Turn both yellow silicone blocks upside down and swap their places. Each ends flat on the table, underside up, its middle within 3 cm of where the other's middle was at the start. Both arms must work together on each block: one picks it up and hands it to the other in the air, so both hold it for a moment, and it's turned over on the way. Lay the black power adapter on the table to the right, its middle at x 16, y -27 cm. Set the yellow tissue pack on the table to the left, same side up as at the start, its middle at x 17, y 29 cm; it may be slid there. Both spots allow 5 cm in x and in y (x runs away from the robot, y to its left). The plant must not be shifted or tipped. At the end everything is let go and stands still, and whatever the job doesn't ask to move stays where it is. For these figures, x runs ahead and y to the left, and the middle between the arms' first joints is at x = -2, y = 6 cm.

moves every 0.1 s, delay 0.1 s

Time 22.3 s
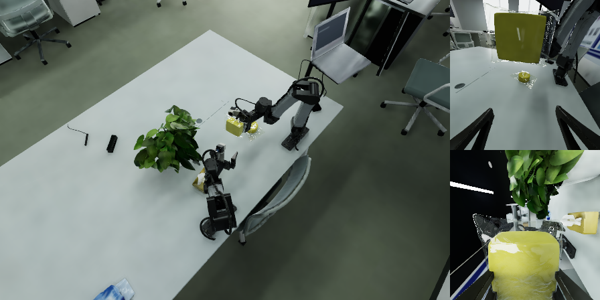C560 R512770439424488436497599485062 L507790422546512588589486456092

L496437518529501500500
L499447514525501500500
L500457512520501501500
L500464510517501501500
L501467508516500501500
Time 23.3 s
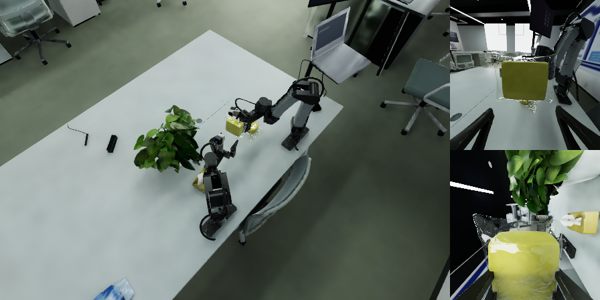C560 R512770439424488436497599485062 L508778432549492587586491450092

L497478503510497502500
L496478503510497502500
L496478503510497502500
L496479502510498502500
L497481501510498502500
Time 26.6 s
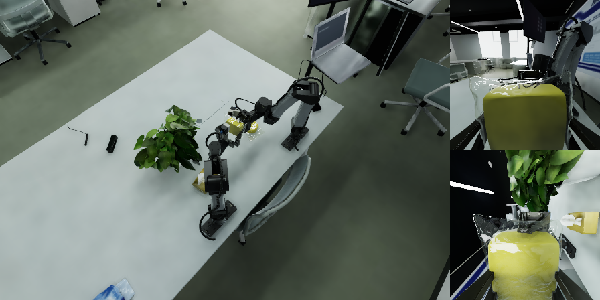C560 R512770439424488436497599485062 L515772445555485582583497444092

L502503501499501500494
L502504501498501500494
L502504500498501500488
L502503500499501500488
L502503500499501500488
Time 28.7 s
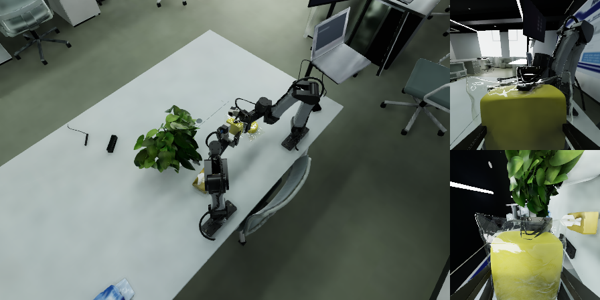C560 R512770439424488436497599485083 L516773445555487582583495444072

L500493499504500500500
L500493498504500500500
L500493498504500500500
R503502504500501499500 L500493498504500500500
R507503508500503499500 L500493498504500500500
R517505517500506499500 L500494499503500500500
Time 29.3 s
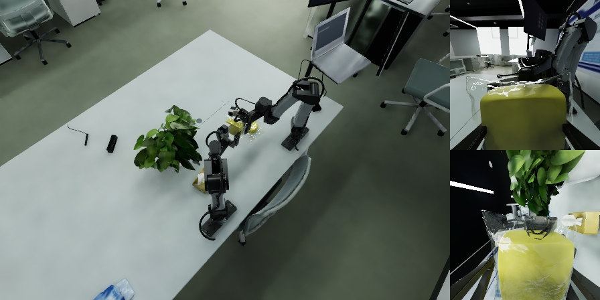C560 R513770439424487436496599485092 L516774445555487582582495444072

R526510524499509498500 L500497499
R526515529501512496500
R523518528504512494500
R516523526508511490500
R511533525511510485500
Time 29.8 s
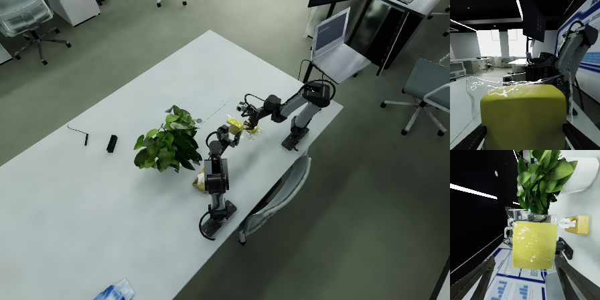C560 R522768447418487445492599488092 L516773445556486582582496443072

R507543522513509480500 L501505501498500501500
R505551520513508476500 L502510503495500503500
R505552518515508474500 L505521506489499507500
R506549517516508474500 L507532508483499510500
R508547516518508474500 L509536510480498513500
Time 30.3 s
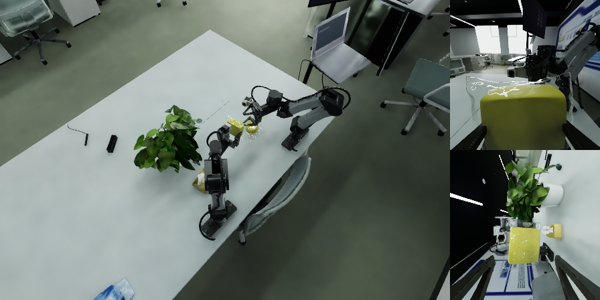C560 R525775455411507454505600506092 L517777446556492582582495443072

R510548518518508472500 L507538512479497515500
R512549519519508471500 L506542511477497516500
R515547519520508471500 L505545510476497516500
R519545519520507471500 L504545507475497517500
R521543518520506472500 L504545506475498517500
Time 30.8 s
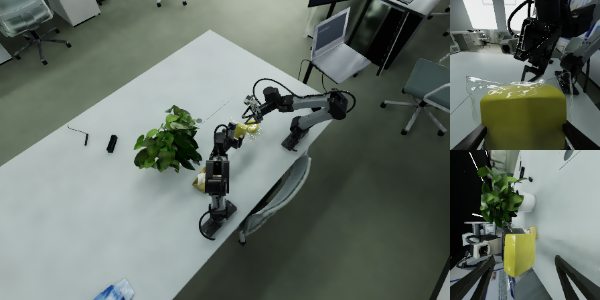C560 R527784460414537466529592527092 L521789449555521581584495445072

R523540518520504472500 L503547503474498518500
R524539517520503471500 L502549501474498518500
R524537518520502471500 L500544498477499515500
R526536518520502471500 L499535496482499512500
R528534518520501471500 L497523495488499508500
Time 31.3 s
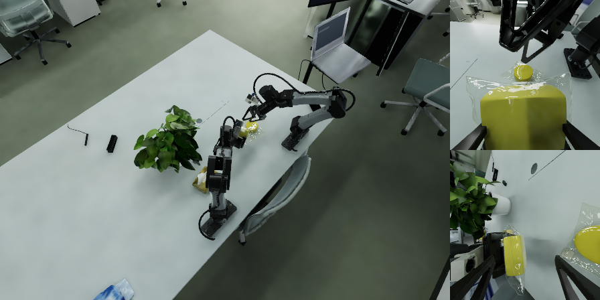C560 R532792466426565482552573545092 L523802452547550573585496447072

R529532518520501471500 L498514496493500505500
R529531519520501470500 L498507499496500503500
R530530520520501470500 L499503500497500502500
R531529521520501471500 L500502501
R531528521519500471500
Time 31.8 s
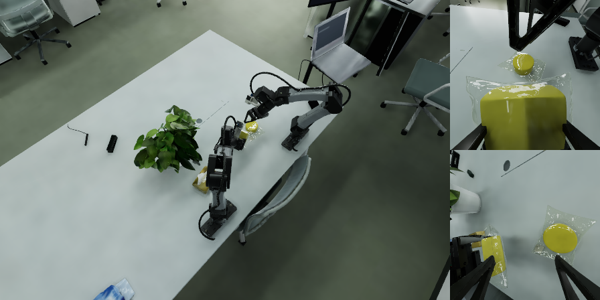C560 R537799471447585498568544559092 L523807450544557569586496448072

R526527519515500476500
R521526516511500481500
R518524513508500486500
R516521510506500488500
R515521508505501489500
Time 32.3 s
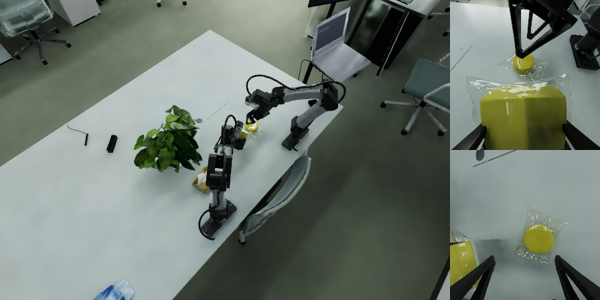C560 R541805476462592511573523564092 L523807450544559568586496448072

R514522507503501490500
R513523506503501491500
R512523505502501492500
R512522505502501493500
R512518505501501493500
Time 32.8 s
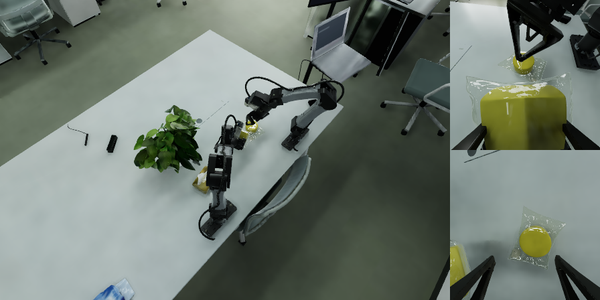C560 R542808477464593513573520565092 L523807450544559568585496448072

R512515504501501493500
R512514503501501493500
R513514503501501493500
R514514503501501492500
R513512503501501493500
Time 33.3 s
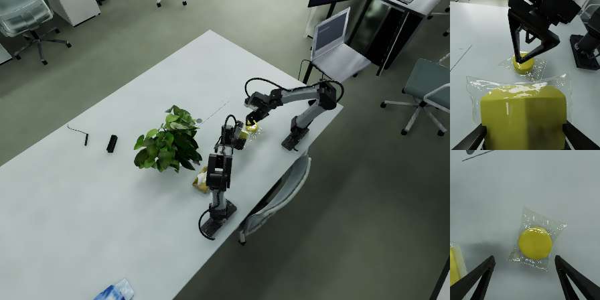C560 R542810477465593513573519566092 L523807450544559568585496448072

R510508503501501495500
R508505502501501496500
R505503501
R502501500
hold
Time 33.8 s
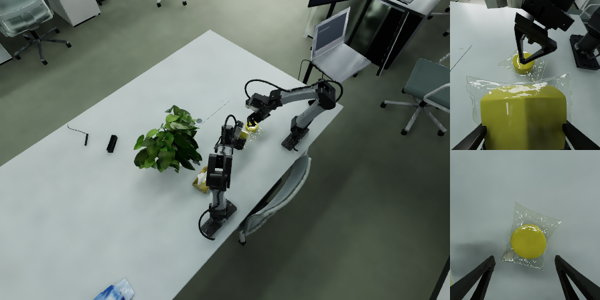C560 R545812478470594514575514565092 L523807450544559568585496448072

hold
hold
R499499499
R499499499
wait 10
R499503500499500498500
R498508499498500496500
R497519499497501491500
R495526500496501487500
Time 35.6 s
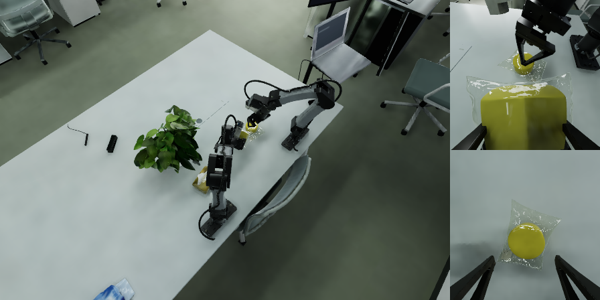C560 R545815478474596514576511564092 L523807450544559568585497448072

R493528502496502486500
R492526503496502487500
R493520504497502490500
R494516503498502493500
R496510503498502496500
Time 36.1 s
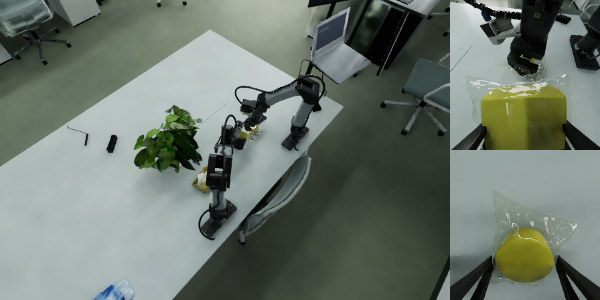C560 R544826478493599509578499563092 L523807450544559568585497448072

R497507503499502497500
R497503502
R497501501
R498501501499500500494
R498501501499500500494
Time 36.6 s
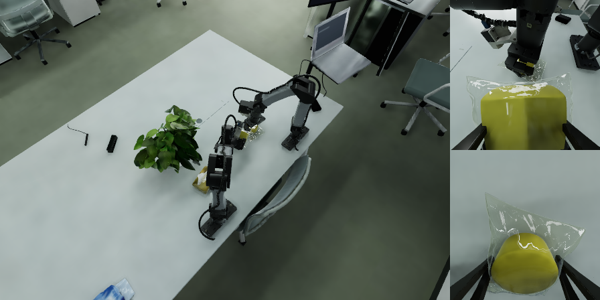C560 R544828479496600509578497562091 L523807450544559568585497448072

R498501501499500500488
R499501501499500500488
R499500500499500500488
R500500499499500500488
R500500499499499500488
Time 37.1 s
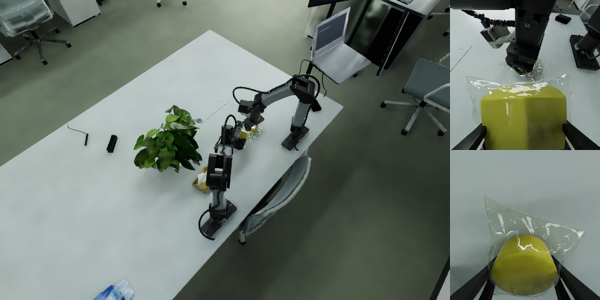C560 R543828479496600509579498561072 L523807450544559568585497448072

R500500499499499500488
R499500499500499500488
R499500499500499500488
R499500499500500500494
R500500499500500500494
